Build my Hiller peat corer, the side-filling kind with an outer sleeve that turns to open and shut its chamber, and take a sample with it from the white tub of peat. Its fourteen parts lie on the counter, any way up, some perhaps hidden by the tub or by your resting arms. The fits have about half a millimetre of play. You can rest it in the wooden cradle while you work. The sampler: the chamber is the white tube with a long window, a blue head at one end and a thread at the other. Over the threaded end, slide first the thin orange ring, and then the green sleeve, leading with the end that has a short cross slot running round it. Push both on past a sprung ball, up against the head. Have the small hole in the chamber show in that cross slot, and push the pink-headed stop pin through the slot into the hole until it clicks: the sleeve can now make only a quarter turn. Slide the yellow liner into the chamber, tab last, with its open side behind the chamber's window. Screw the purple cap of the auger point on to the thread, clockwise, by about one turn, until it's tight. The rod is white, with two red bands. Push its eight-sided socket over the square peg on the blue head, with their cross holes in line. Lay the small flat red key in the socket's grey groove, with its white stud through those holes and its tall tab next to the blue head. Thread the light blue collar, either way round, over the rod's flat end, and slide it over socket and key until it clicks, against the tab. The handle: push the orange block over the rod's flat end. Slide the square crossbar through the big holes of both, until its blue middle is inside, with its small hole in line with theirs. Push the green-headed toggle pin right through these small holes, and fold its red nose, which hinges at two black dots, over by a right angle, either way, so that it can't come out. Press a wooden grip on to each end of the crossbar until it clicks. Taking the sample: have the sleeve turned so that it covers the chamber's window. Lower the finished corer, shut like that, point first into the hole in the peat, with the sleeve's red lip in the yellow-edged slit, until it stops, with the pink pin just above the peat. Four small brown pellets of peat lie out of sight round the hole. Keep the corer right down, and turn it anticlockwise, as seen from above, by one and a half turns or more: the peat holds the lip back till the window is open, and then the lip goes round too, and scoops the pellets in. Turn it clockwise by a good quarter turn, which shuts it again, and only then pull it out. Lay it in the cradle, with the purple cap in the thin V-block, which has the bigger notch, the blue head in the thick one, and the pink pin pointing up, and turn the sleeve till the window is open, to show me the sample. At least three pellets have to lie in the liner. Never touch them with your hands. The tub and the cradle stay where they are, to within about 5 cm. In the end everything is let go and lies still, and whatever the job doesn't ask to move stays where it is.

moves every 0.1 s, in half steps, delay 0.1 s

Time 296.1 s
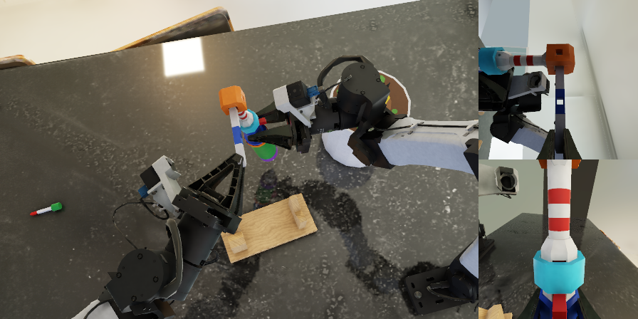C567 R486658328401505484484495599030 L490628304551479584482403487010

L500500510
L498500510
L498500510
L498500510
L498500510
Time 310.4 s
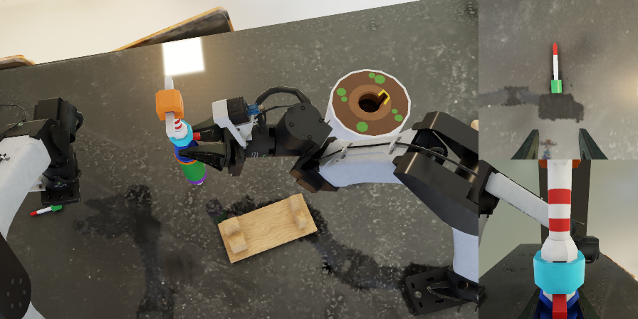C567 R458647318402481488488503599030 L392696318460592496482497598040

L482518488493494505500
L482518488493494505500
L482518488493494505500
L483516491495494505500
L491510494497496504500
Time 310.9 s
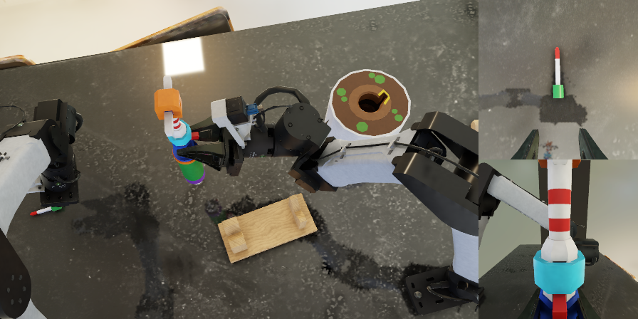C567 R458646318403481488488503599030 L390697317459591493480499598040

L496504497
hold
hold
hold
hold
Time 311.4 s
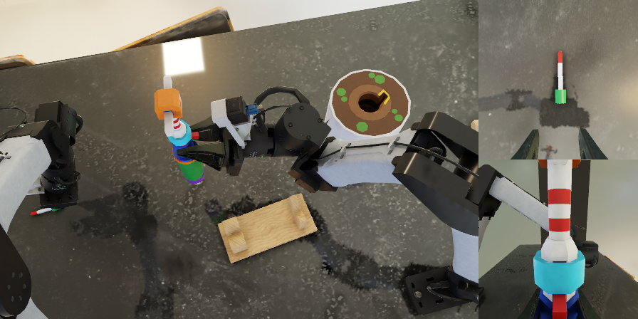C567 R458646318403481488488503599030 L389698317458590492479499598040

L492512498
L484526497
L479534494
L479536492496502497500
L487524493496504497500
L491520494496504497500
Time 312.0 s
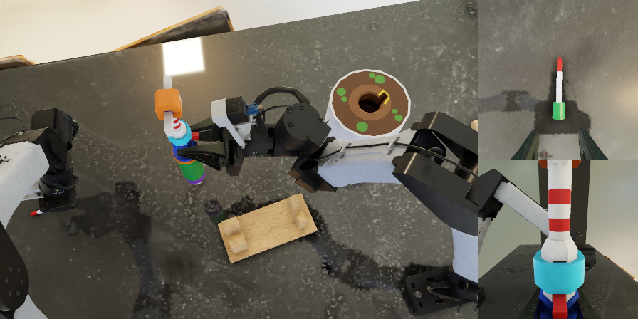C567 R458646318403481488488503599030 L386704316458590492476497597040

L494518497496506497500
L494518499496506497500
L496512497496506497500
L496512497
L496512499
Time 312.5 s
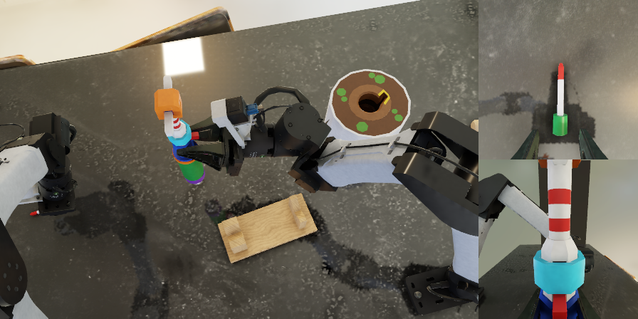C567 R458646318403481488488503599030 L384707316458590492476498597040

L494514497
L494516497
L496512497
L500506498
hold
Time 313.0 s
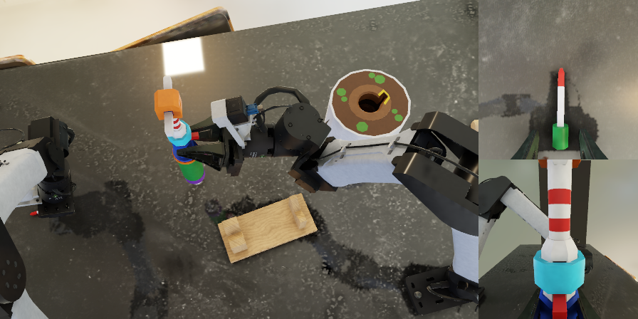C567 R458646318403481488487503599030 L382709315458590492477498597040

hold
hold
hold
hold
hold
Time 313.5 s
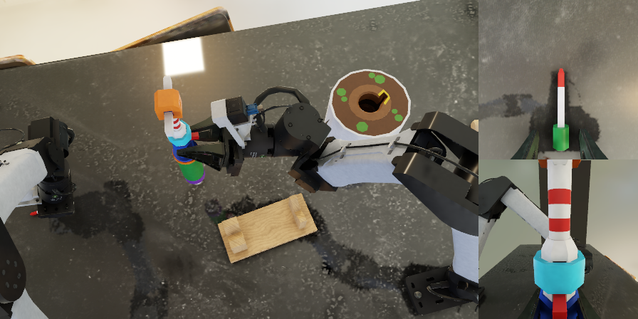C567 R458646318403481488487503599030 L382709315458590492478499597040

hold
hold
hold
hold
hold
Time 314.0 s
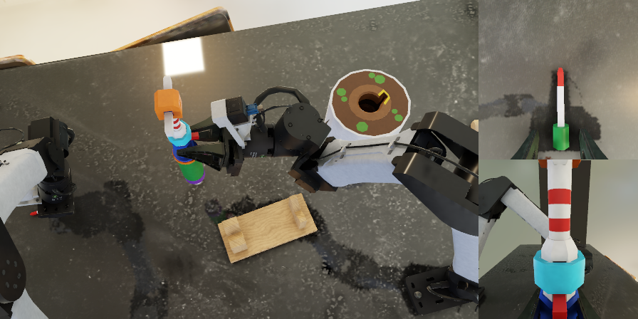C567 R458646318403481488487503599030 L383710315459591492479499598040

hold
L500500500500498500460
L500500500500498500460
L500500502500498500486
L500500502500498500488
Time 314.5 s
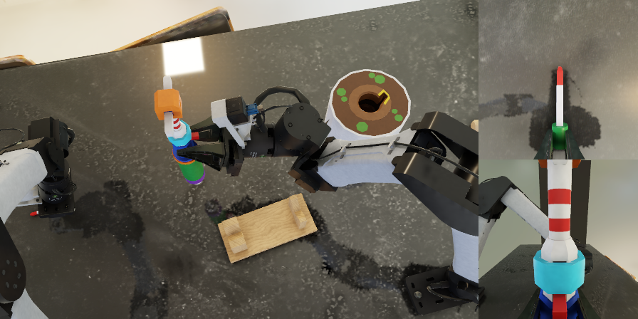C567 R458646318403481488487503599030 L383710315459591492479499598013

L500500502500500500488
L500500502500500500488
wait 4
L501466504502504500490
L503434505500508498490
L519412530507538495490
L531396563522568492490
L545388574526594491490
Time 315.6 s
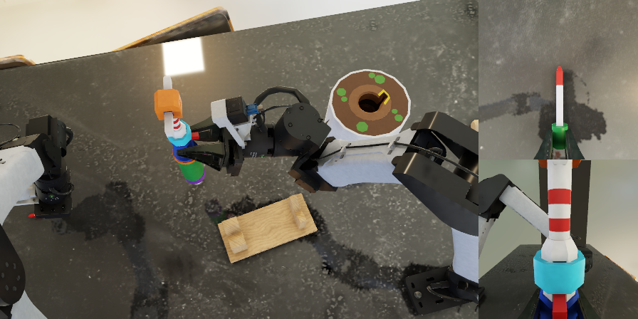C567 R458646318403481488487503599030 L384704315462592494489502599013

L558392570524608494490
L569406556518616501490
L571418542515620509490
L572418537515620517490
L575412533518618524490
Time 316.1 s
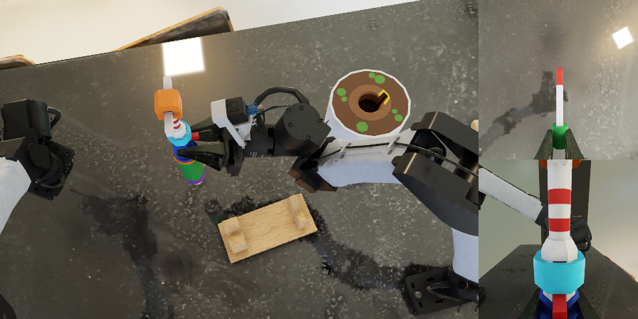C567 R458646318403481488487503599030 L392688326470591529546487588013

L576408529521616530490
L579406524524614535490
L578404517526610542490
L579402513530608547490
L580400505532606553490
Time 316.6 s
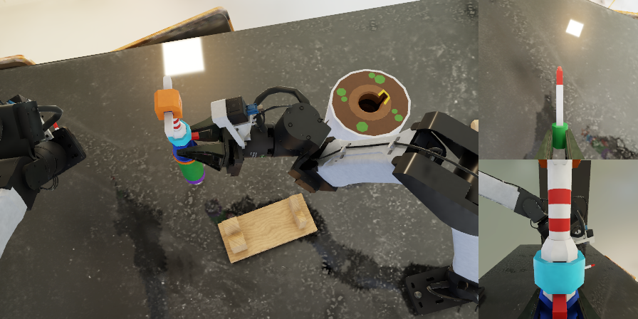C567 R458646318403481488487503599030 L402673332484579559592490538013

L581400502536602558490
L583400494539598563490
L582400487542594565490
L581400479543590570490
L581400473547586572490
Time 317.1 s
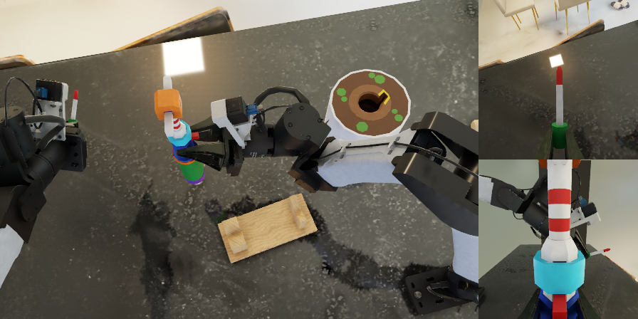C567 R458646318403481488487503599030 L412656334500559581596523484013

L582400467551580575490
L581402461554576578490
L581404453558570581490
L580406446560566581490
L577408440563560584490
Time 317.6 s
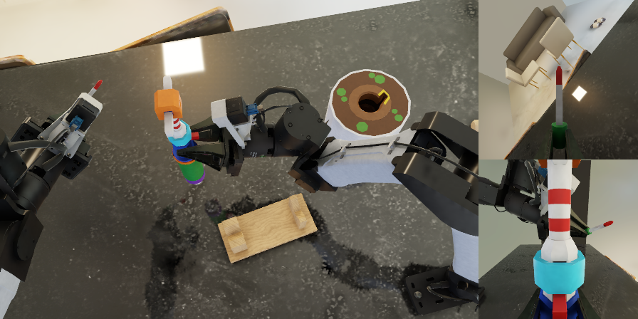C567 R458646318403481488487503599030 L423636330519531593556574463013

L576410435565556584490
L570420432564548580490
L566428431563542573490
L564448443550532559490
L564462453540524546490
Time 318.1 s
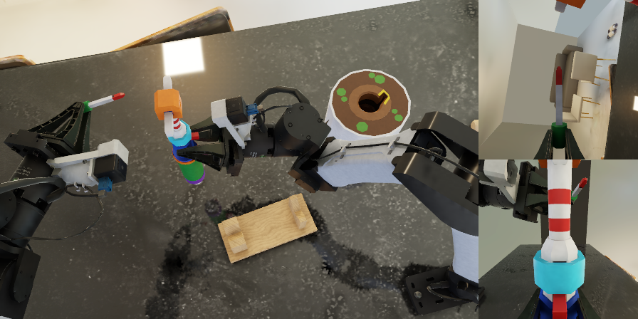C567 R458646318403481488487503599030 L432620323535509593512598486013

L547478466525516529490
L525488476515510517490
L512490480511506508490
L512490480509504504490
L510490482508504502490
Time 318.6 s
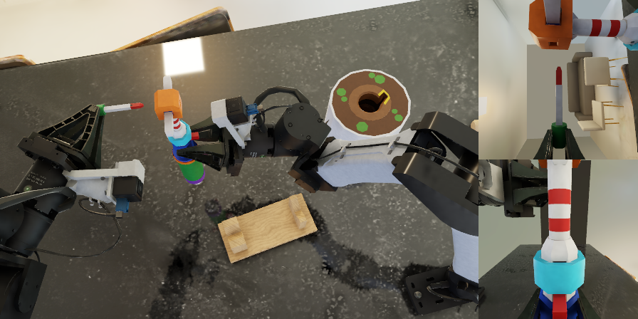C567 R458646318403481488487503599030 L438618321541505591496600496013

L510488482508504502490
L507488485506504501490
L506494491
L505500495
hold
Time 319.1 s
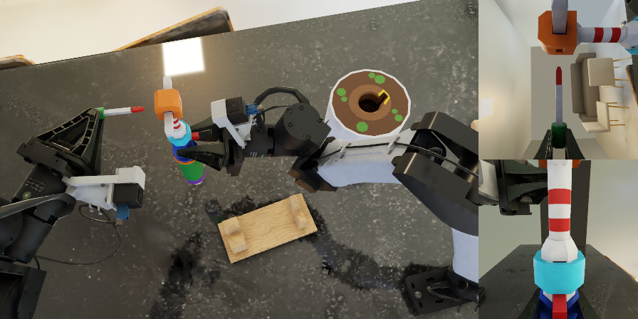C567 R458646318403481488487503599030 L439616319542503591495600499013

hold
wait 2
L506498501500498502490
L510496500
L508496502500496502490
L505496505500494502490
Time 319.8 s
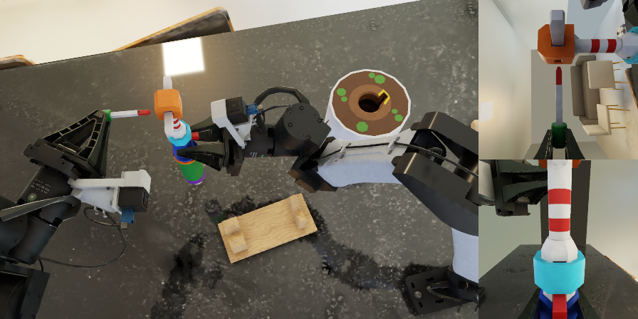C567 R458646318403481488487503599030 L441616318544503590494600500013

L505496507500494502490
L501496506498494502490
L497496507498494500490
L495494507
L495492507
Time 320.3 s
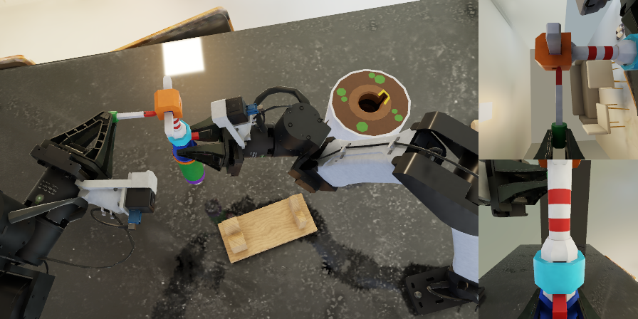C567 R458646318403481488487503599030 L443617318543504590493600499013

L497492507
L497492507
L497492506
L497488504
L498484502
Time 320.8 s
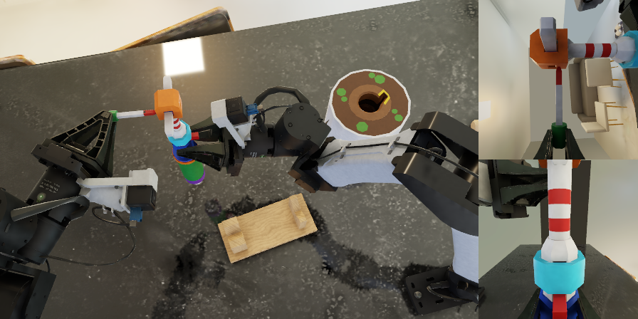C567 R458646318403481488487503599030 L442617318542505591493600498013

L500486500
L500494500
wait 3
L500500500500498500490
hold
L502500500
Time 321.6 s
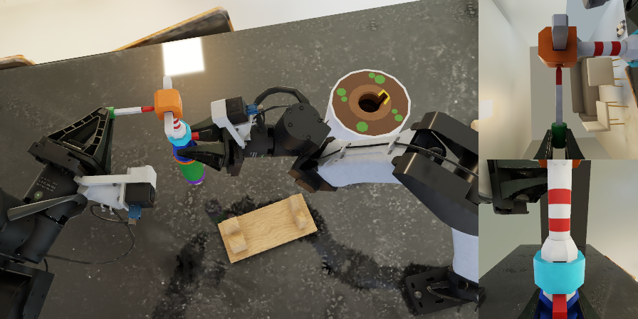C567 R458646318403481488487503599030 L442616318541504591493600499013

L502500500
L504500501
L504500501
L506500501
L504500501
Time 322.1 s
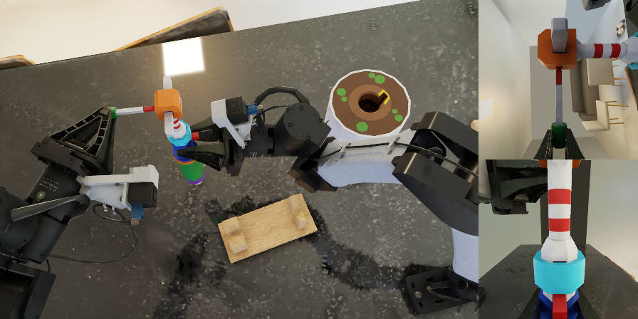C567 R458646318403481488487503599030 L443616318541504591493600499013

hold
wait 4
L502498498
L504498501
L506498503
L507500503
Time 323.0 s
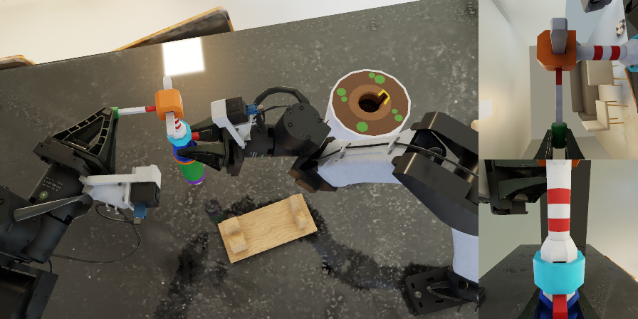C567 R458646318403481488487503599030 L444616319541504591493600498013

L507500505
L507500503
L509500504
L510500502
L508500502
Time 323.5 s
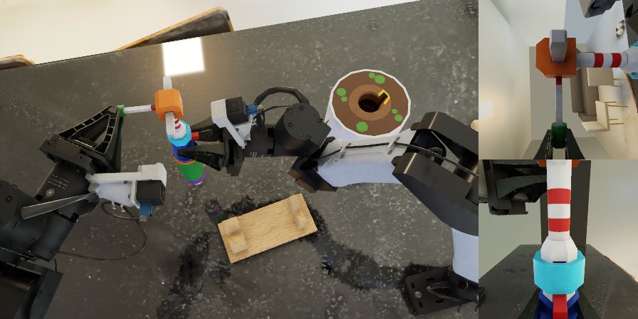C567 R458646318403481488487503599030 L446616319541504591493600498013

L510500502
L514500503
L513500505
L509500504
L507500503
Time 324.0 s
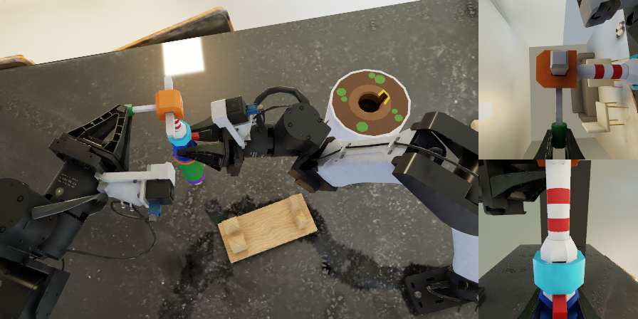C567 R458646318403481488487503599030 L448616319541504591493600498013

L508500502
L510500502
L510500502
L509500504
L507500503
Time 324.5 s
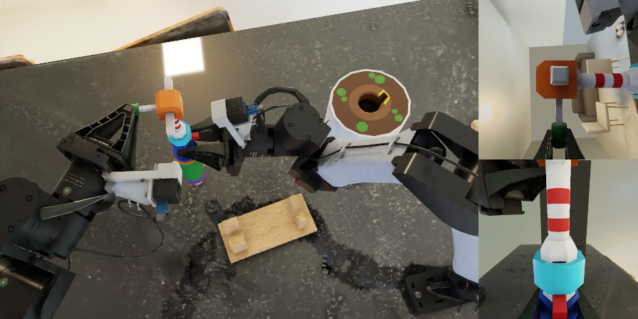C567 R458646318403481488487503599030 L451616320541504591493600498013

L507500503
L510500502
L514500503
L514500503
L513500505
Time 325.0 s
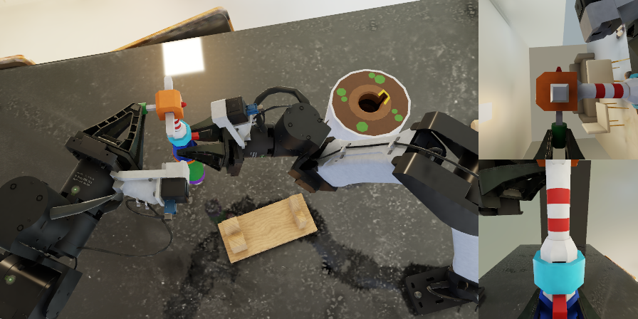C567 R458646318403481488487503599030 L454616320541504591493600499013

L513500505
L511500504
R498502500 L512502502
R496504497 L514502501500502498490
R496504497 L510502500
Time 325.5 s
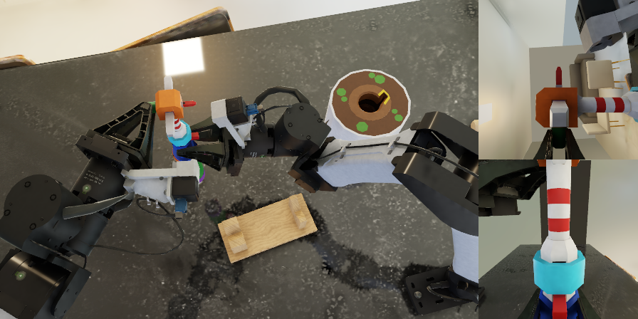C567 R458646318403481488487503599030 L456617320541504591493600499013

R497508495498498498490 L511504498500504498490
R493512493 L515504497500508500490
R493510493 L515504497500508500490
R495510495 L513504496500506500490
R495510495 L513504496500506500490
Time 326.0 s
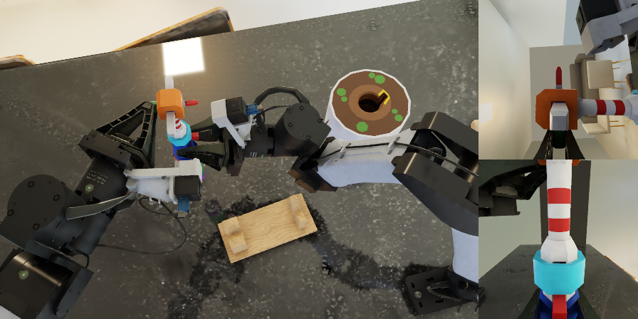C567 R458646318403481488487503599030 L457617320541504591493600499013

R493512493 L513504496500506500490
R495512495 L513504496500506500490
R495510495 L513504496500508500490
R495510493 L513504496500508500490
R495508493 L513504494500508500490
R495510493 L511504494500506500490
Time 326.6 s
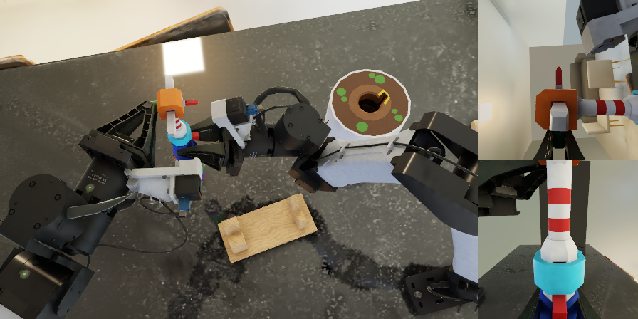C567 R458646318403481488488503599030 L457617321541504591493600499013

R497506495 L507502497
R500502500500500498490 L500500500500502500490
L500500500500502500523
L502500500500502500523
L500500500500500500517
R502496498 L500508500
R502494500 L500508500
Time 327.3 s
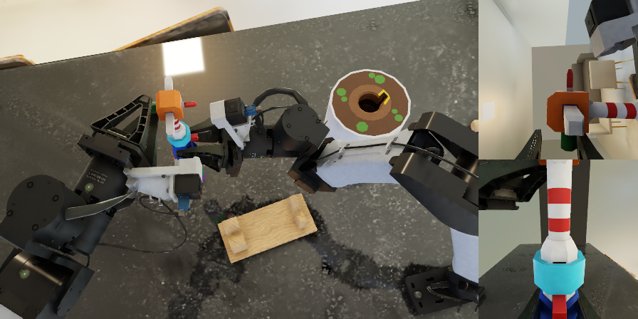C567 R457647318402481488488503599030 L457615321541502591494600500035

R502494500 L500508500
R496486530511518504490 L490508478
R489478559521534506490 L478506457496500501500
R486466603537560507490 L465518461480498488500
R487460642546582507490 L456534477462496476500
R499466663557596501490 L442550505446486465500
R511468665564602496490 L429538519441476456500
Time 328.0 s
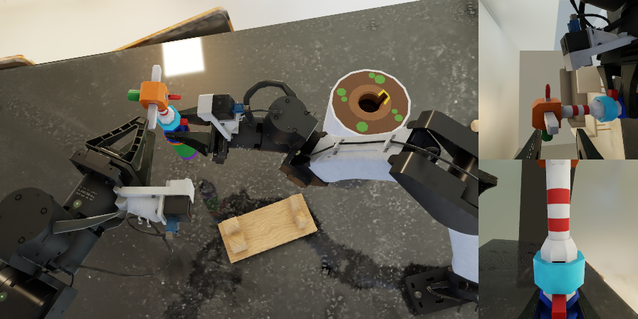C567 R452646330402483507510487599030 L454621314544515588497599484035

R521472653572598487490 L427528520437468445500
R528476640578596478490 L425526518433462438500
R526506607584580465490 L430524515432456432500
R520532577588566454490 L437522510434452430500
R507560528589540450490 L449524510436446430500
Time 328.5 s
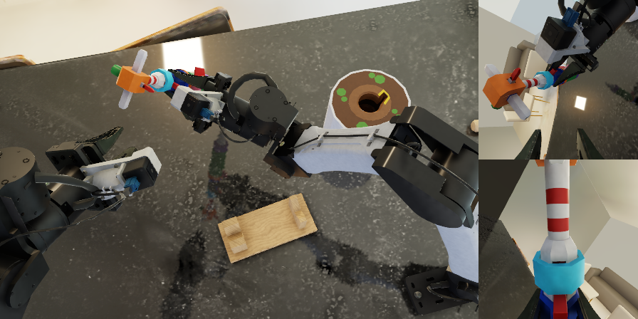C567 R452648353413483547548443567030 L443633315539546580532574441035

R495572493587520450490 L459528512436442432500
R494566470578504456490 L472532519441440438530
R493570454565494460490 L481536527444438442530
R499552463545492470490 L489538537459448457514
R504534478528494483490 L493540546473458470500
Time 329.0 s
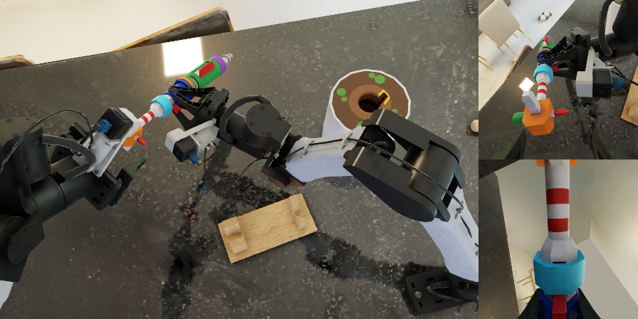C567 R450660352413485547531409529030 L442642316539564566571524434065

R511514494516498493490 L487524536489470486500
R516508503509500498490 L482510521495480495500
R515508505507502497490 L478502508500486502500
R517508507 L478500508501488504500
R513506507 L478500508503490507500
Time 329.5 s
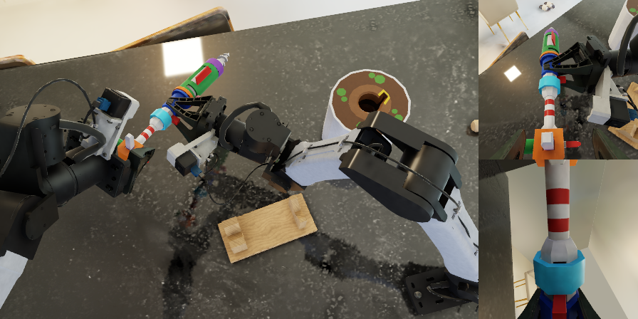C567 R450663349411486543525406522030 L444646320539566564580509441065

R509504506 L478500508503490507500
R507500505 L478500508503490507500
R507498507 L480500506503492507500
R506500509 L487500504501494504500
R505498507 L491500502
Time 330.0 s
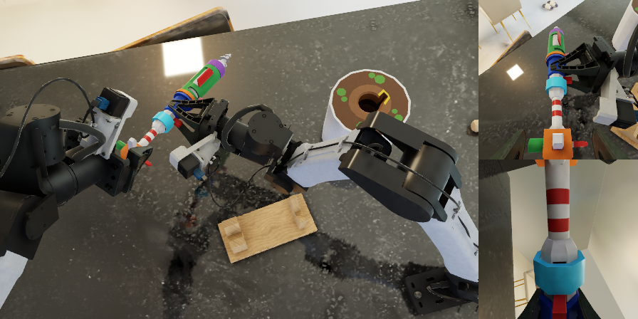C567 R450664349411486543525405521030 L443647320537566565582511443065

R503498505 L496498501
hold
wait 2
L498504502
L497508506502500498500
L497514507
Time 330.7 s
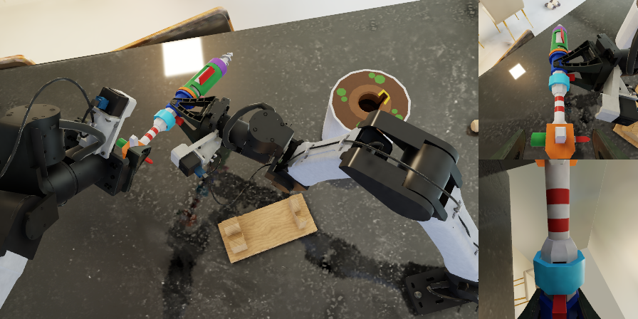C567 R451664350411486543525405521030 L442646321536566566582512444065

L496522501
L496532499498500502500
L495532503
L496536501
L494538499
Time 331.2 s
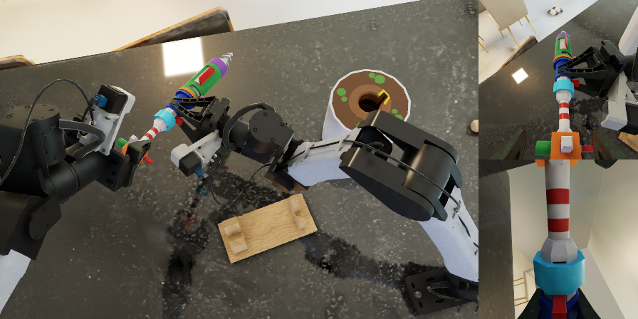C567 R451664350411486543525405521030 L442647323536563569583513445065

L495536495
L495536493
L495534493
L493536493
L491536492
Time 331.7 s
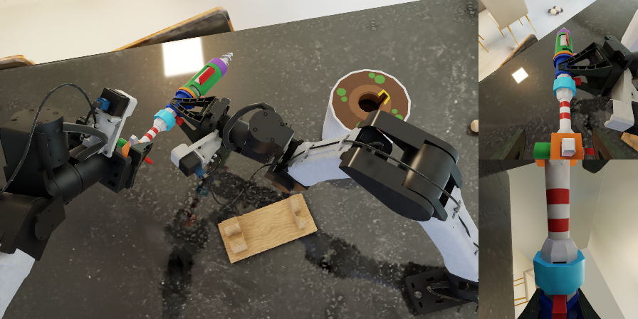C567 R451664350411486543525405521030 L442650323535563569583513446065

L494532491
L494532489
L496530489
L494528489
L494526487
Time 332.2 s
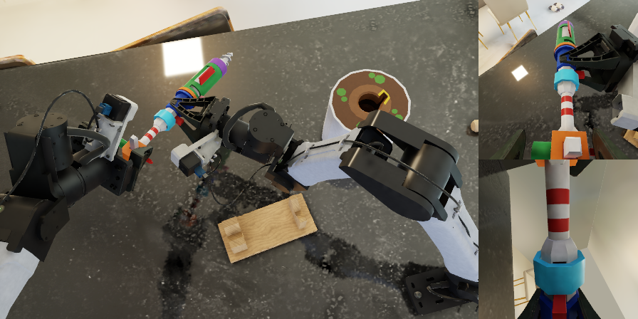C567 R451664350411486543525405521030 L440654323534564569583513446065

L494526487
L497524485
L497526485
L497524485
L496524487
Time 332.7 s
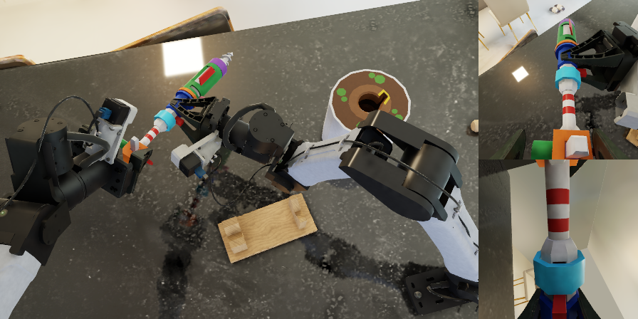C567 R451664350411486543524405520030 L440655323535563569584513447065

L496524487
L496524487
L496524487
L496524487
L498522489
R501494504 L498520491
